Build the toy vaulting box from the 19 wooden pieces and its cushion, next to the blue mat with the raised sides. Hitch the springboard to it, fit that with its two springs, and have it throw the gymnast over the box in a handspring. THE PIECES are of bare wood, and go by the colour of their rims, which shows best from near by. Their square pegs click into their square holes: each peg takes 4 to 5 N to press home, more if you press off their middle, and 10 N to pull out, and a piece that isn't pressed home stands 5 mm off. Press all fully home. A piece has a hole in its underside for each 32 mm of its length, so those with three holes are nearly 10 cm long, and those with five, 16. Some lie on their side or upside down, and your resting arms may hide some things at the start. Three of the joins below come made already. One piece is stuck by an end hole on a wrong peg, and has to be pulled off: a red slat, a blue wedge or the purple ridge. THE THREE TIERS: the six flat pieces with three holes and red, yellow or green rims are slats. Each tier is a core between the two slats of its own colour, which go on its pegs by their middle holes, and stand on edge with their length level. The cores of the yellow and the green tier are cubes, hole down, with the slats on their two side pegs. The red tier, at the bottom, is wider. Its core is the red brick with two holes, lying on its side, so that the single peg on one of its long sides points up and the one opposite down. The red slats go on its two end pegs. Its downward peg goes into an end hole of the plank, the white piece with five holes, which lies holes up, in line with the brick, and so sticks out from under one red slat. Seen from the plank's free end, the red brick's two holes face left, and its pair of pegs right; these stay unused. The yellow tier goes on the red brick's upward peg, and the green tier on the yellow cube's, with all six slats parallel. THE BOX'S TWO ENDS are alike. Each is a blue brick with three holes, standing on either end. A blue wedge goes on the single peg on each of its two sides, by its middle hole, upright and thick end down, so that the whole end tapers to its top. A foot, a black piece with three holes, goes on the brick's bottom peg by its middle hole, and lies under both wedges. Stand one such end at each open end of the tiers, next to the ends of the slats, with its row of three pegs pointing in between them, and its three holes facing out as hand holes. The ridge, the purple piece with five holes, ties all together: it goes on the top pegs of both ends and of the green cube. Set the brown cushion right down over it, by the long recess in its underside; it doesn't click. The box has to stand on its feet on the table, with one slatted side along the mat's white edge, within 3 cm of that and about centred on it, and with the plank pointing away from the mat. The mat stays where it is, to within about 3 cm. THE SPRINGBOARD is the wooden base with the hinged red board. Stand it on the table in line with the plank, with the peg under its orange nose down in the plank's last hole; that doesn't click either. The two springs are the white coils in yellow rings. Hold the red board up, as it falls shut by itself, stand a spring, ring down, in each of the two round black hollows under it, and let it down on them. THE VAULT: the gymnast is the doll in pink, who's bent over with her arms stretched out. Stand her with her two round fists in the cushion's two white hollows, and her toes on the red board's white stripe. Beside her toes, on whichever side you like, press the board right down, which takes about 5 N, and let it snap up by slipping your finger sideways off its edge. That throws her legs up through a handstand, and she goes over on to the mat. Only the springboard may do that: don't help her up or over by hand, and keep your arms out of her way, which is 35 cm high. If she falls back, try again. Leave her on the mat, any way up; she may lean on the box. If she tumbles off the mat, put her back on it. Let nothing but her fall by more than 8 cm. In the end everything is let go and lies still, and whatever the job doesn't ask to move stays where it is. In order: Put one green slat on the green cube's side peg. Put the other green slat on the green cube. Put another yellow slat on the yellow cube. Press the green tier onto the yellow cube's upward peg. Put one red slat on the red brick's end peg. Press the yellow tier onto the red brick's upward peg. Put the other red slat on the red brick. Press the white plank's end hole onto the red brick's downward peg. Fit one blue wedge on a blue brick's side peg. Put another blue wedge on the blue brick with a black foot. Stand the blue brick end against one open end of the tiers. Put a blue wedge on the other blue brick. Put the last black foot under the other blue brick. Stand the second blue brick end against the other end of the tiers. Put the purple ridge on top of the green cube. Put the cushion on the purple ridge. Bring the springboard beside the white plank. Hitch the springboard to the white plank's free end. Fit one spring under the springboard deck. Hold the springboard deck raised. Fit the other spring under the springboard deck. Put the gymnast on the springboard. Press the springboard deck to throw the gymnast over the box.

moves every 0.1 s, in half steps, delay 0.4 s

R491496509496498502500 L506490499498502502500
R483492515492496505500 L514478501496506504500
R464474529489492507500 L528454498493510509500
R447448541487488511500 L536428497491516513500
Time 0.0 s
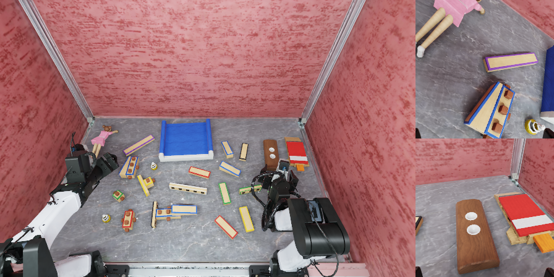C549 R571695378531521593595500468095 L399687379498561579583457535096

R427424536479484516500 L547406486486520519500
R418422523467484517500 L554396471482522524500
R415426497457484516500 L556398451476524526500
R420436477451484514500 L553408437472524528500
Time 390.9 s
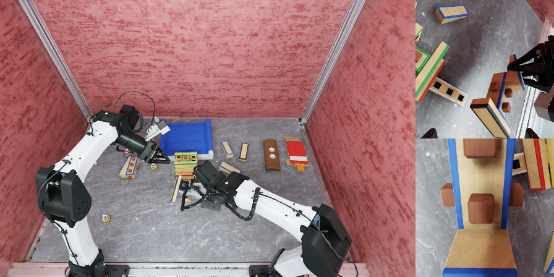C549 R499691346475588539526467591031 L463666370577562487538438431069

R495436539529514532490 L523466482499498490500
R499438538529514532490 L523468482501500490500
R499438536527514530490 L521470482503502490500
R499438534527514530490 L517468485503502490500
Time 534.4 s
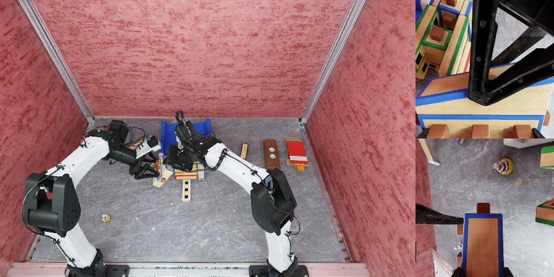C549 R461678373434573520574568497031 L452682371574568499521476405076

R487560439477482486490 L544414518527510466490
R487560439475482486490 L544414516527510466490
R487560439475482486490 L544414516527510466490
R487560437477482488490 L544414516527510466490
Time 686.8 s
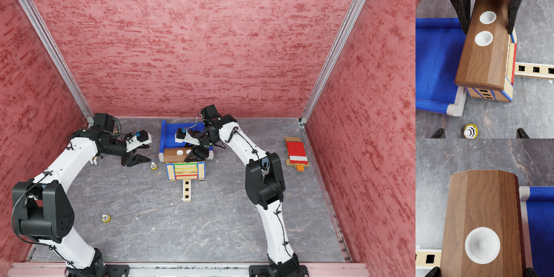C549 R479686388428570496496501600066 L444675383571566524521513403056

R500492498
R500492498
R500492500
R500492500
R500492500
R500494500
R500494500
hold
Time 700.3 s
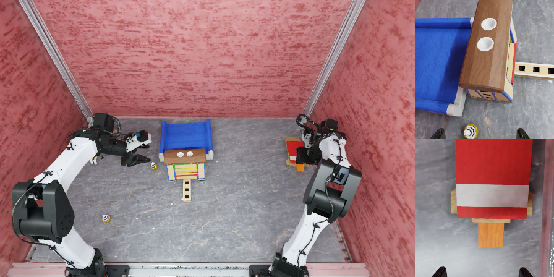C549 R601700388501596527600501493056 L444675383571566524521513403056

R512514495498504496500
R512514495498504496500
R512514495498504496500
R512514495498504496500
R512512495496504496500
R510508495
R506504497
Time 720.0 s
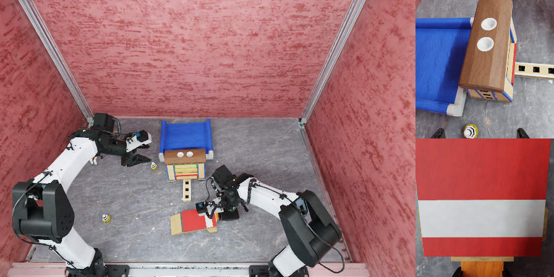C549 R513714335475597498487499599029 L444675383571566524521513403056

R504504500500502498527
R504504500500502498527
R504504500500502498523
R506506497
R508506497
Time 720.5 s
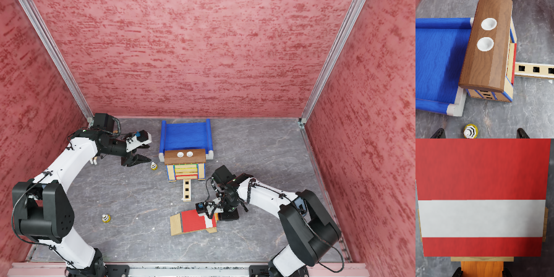C549 R513714335475597498486499599032 L444675383571566524521513403056

R510506497
R512496499 L512498497498500500500
R512488499 L526498494494502503500
R516474499 L549496486490502505500
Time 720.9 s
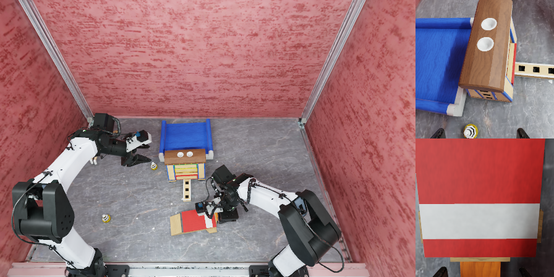C549 R512714335473596498486498599055 L444675383571566524521513403056

R518460500 L569494480487504509500
R518444504 L578496475485502513500
R519434506 L576500475485498515500
R520436502 L568506476483494517500
R541436507500504496500 L564512474483492517500
R557434513499510494500 L564512474485492517500
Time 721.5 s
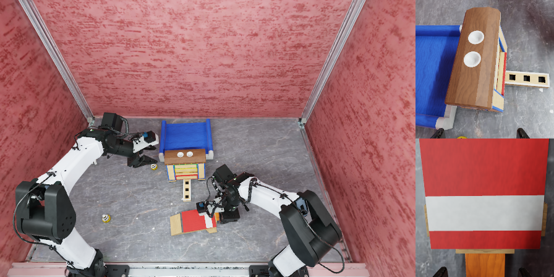C549 R513712335474597497488500599055 L454673380571568518515510402056

R568434516499514494500 L562516475485492517500
R577442513499516494500 L562520473488492519500
R585454511499518494500 L562524473490490519500
R589464508499520494500 L560526473490490519500
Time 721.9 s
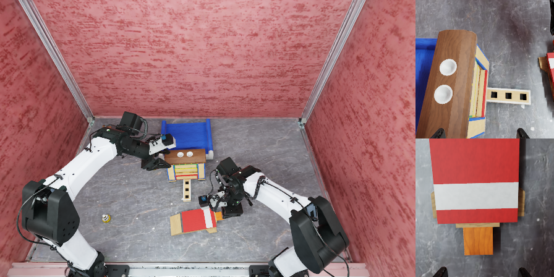C549 R517703338474596499491499600055 L467673373568573511512504401056

R589468506499522494500 L560528471491490517500
R589470504502522496500 L558532473495490516500
R587472503502522496500 L556532473497488514500
R588476496502524496500 L556540471499488514500
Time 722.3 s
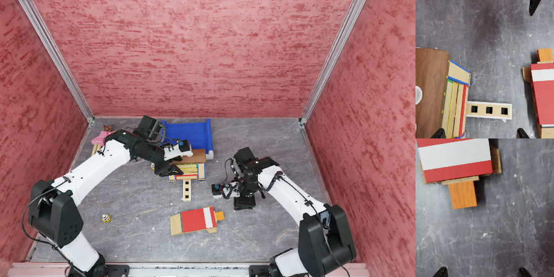C549 R530697342474597502505499600055 L479675366562578506511499401056

R588478491502524496500 L556550471499488512500
R587480489500524496500 L552558469499488514500
R573484482500520496500 L548564470501488512500
R558488479498516496500 L547564468503488512500
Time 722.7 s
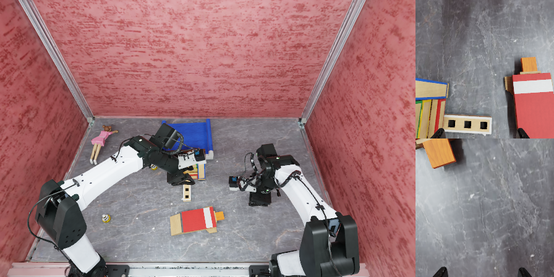C549 R544694344476597508521497598055 L489678358558581503511497401056

R546490478498512496500 L544562470503488510500
R534492477498508496500 L544562470505488508500
R524494478496504496500 L540562474506488505500
R516496479496502496500 L534558477506488505500
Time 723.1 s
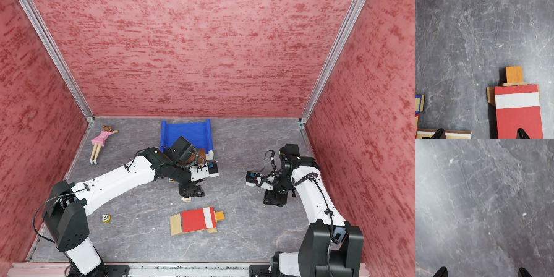C549 R556693344478597513535496594055 L496685349553585502511495401056

R512496479496502496500 L529548487506490503500
R510496481 L524540496506490501500
R506496481 L518538500506490501500
R504498482494500497500 L514536501506492501500
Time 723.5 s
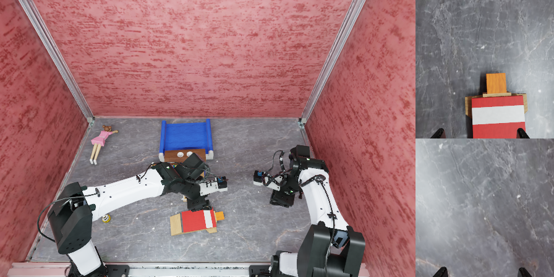C549 R561692343479597514539495592055 L502694340550587502512495401056

R504498482494500497500 L512534501506492503500
R504498482494500497500 L512530501506494503500
R504498482 L510526503506494501500
R505498484 L506530503506494501500
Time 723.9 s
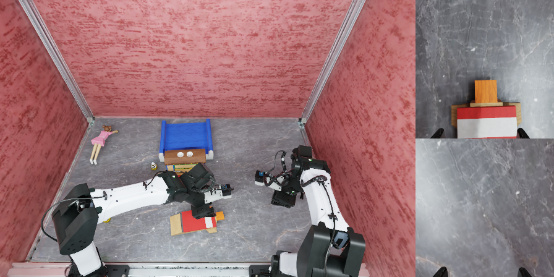C549 R561692343479597515540495591055 L505698338550587503514495401056

R505498484 L504532506506494503500
R505498484 L504532506506496503500
R505498484 L507524507506496501500
R505498484 L505520508504496502500
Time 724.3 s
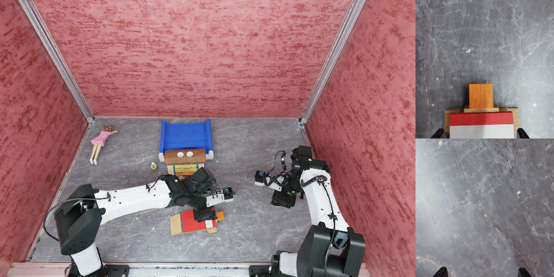C549 R561692343479597515540495591055 L506700336550587504515496401056

R505498486 L505518508504496502500
R505498490 L505516508504496504500
R505500494 L503516508504496504500
R506500497 L503516508504496504500
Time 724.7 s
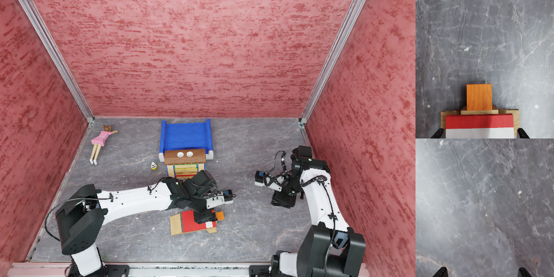C549 R561692342479597514540496591055 L506702336550587504515496401056

R504500500 L503514508504496504500
L503514508504496504500
L503514508504496504500
L503514508504496504500
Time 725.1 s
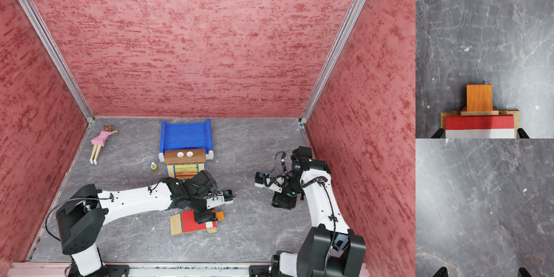C549 R561691341479597512540497592055 L506702336550587504515496401056

L503514508504496504500
L504512506
L504506506
L502500504
L502498504
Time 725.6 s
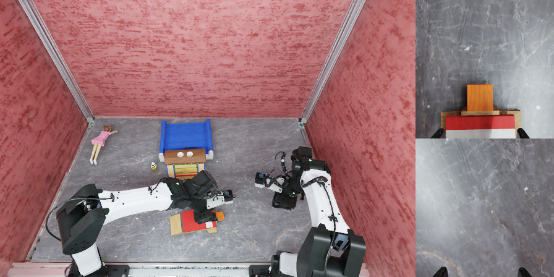C549 R561691341480597512540497592055 L506703336548587505516497401056

hold
hold
L504506502
L508512503
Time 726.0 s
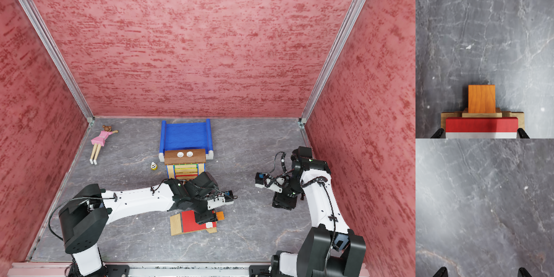C549 R562691341480597512540497592055 L506704337548588506517498401056

L510520503
L510524501
L512526501
L516528501
L516530503
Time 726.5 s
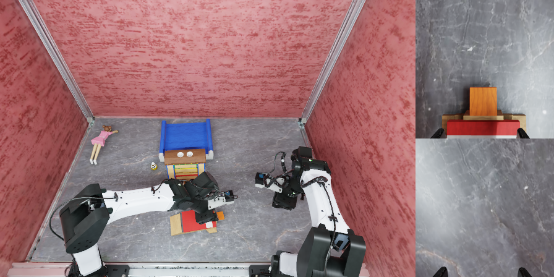C549 R562691341480597512540497592055 L507706337548588507517498401056

L514530503
L514522503
L512514503
L512512503
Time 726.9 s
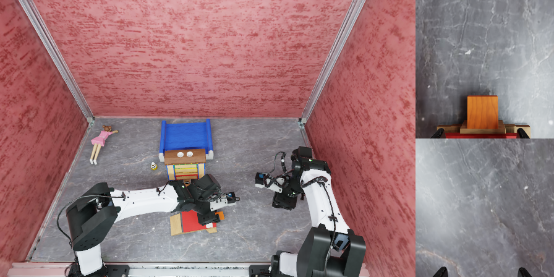C549 R562691341480597512540497592055 L509710337548588506517498401056

L512512503
L512512503
L510510503
L510506503
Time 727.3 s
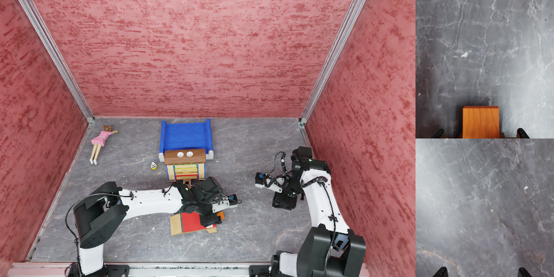C549 R562691341480597512540497592055 L510713337547588506517498401056

L508502503
L506500503
L504500502
L504500502
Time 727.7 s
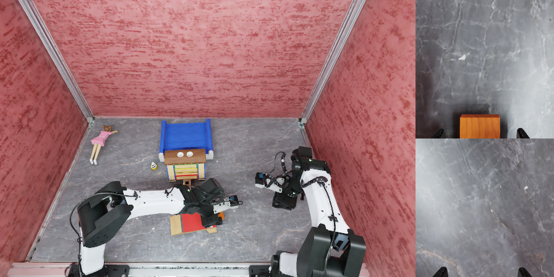C549 R562691341480597512540497592055 L511715338547588506517498401056

L504498502
L504498502
L504500502
L504498502
L504500502
L504498502
L504498502
L504498502
hold
L504498502
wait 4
L500498500500500500460
L500498500500500500460
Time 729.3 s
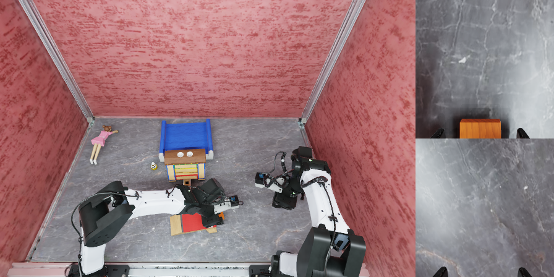C549 R562691341480597512540497592055 L512716338548588507517498401056

L500498500500500500463
L500498500500500500471
L500498500500500500471
L500500500500500500471
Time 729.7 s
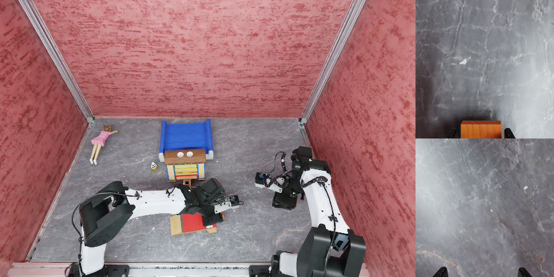C549 R562691341480597512540497592055 L512716338548588507517498401029

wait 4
L500486500
L500472500
L498444502500498500490
L498416504500494500490
L485404509498480502490
L469398513496466502490
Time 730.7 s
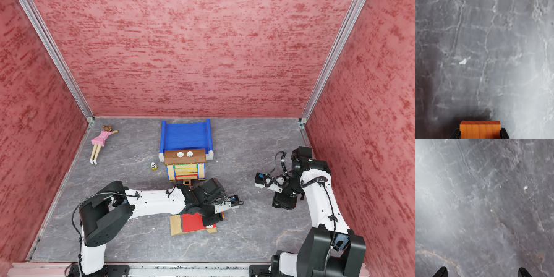C549 R562691341480597512540497592055 L512715338547588506517498401030

L455416516496456504490
L449438518495448506490
R489502509502500504500 L448462521495446506490
R477504518503500508500 L448472523495444506490
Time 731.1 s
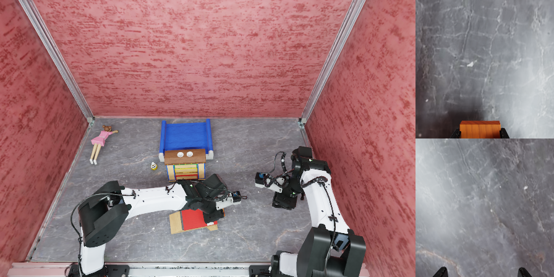C549 R562691341480597512540497592055 L512707339544589508524497403030

R455508534503500516500 L448472523498442504490
R434512548502500524500 L446470525500442502490
R443510543502502522500 L458470520502456500490
R438508545502504526500 L459474518502462500490
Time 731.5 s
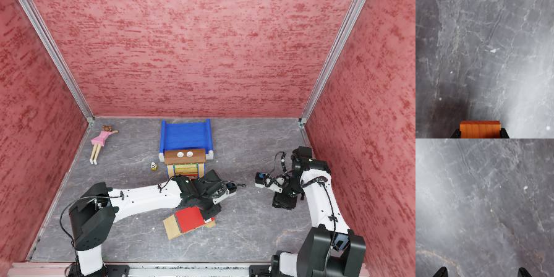C549 R561691341480597512540496592055 L506704341537592515546496411030

R430506546502506528500 L457480516500464500490
R414508554501504532500 L453482516500462502490
R432508544500504528500 L457482512502470500490
R430506544498504528500 L457480512502470500490
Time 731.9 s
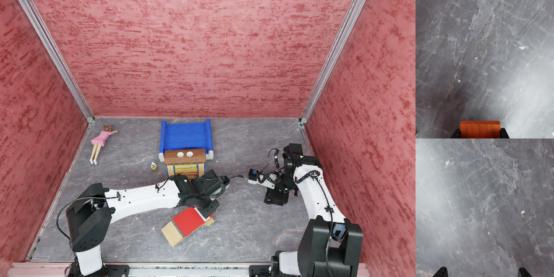C549 R554693346473596512539499592055 L502702343531592522565496424030

R422504545497504530500 L455480514504468500490
R406506548495500535500 L453478516504464500490
R425506537496502528500 L457480514504470502490
R425506535495502531500 L455480514504468502490
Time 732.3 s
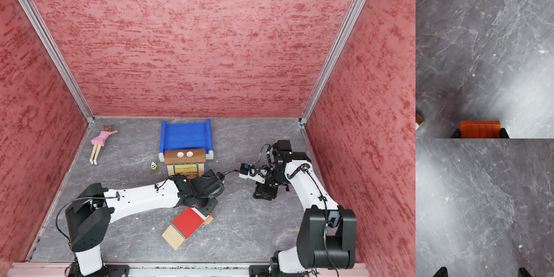C549 R544694352463592512539503592055 L499703345526593526575497434030

R419504535493502531500 L453482514504466502490
R403508540489498535500 L451480516506464499490
R422508531490500529500 L455480512504470500490
R428506528490500529500 L449480514506464499490
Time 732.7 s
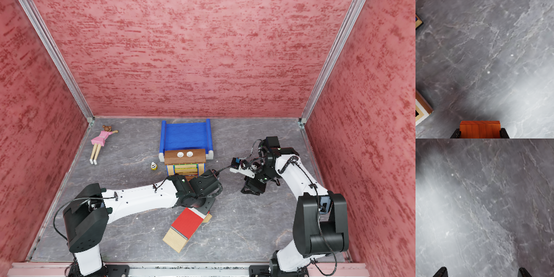C549 R534696357453588510537509592055 L496703346522593530583498445030

R426504526490500529500 L443480519508456499490
R430504524492498527500 L436480522510448499490
R439506517492498523500 L430480524512444499490
R461502509494500519500 L428488526514442499490
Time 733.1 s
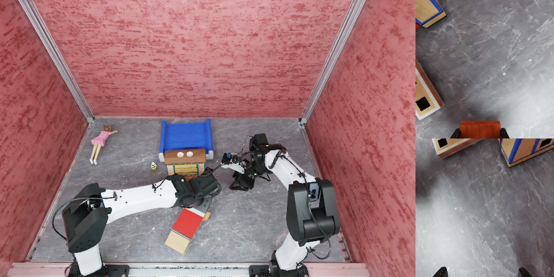C549 R523698362444583505534518592055 L493703348518593533590498457030

R475498508495502514500 L428496528514442499490
R480498506497500512500 L442496521512456499490
R482500504497500510500 L452502520510468499490
R484500503497500510500 L461508517508478501490
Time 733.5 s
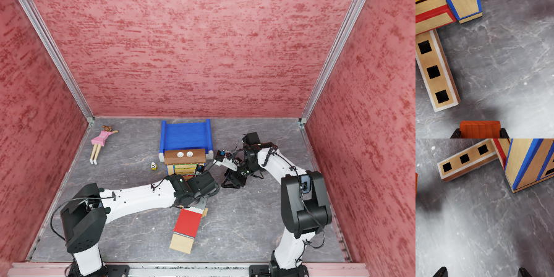C549 R516699364438579502531523592055 L487703351510591540598499480030

R484502503497500508500 L467512517508482501490
R484502503497500508500 L471512517506486501490
R486502503497500508500 L473516514506488503490
R486502501497500508500 L473516510504490504490
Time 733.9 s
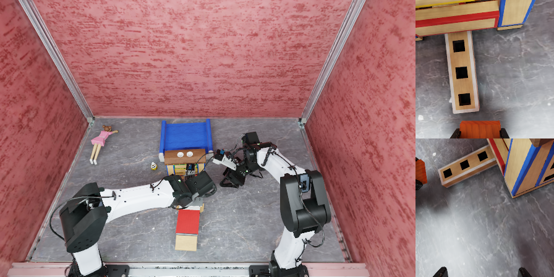C549 R515698365437578502532523592055 L482705353503590544600498497030

R486502501497498508500 L473520510504492506490
R484502501497498508500 L473522508503494506490
R486502501497498508500 L475524510503494506490
R486504501497498508500 L475518508503494508490
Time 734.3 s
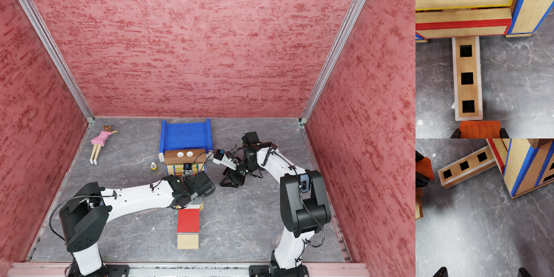C549 R515698365437578502532523592055 L481706355503589546600496501030

R486504499497498508500 L476514506503496508490
R486504499497498508500 L476508504503496506490
R486504499497498508500 L476506504503496506490
R486504499497498508500 L476506502501496508490
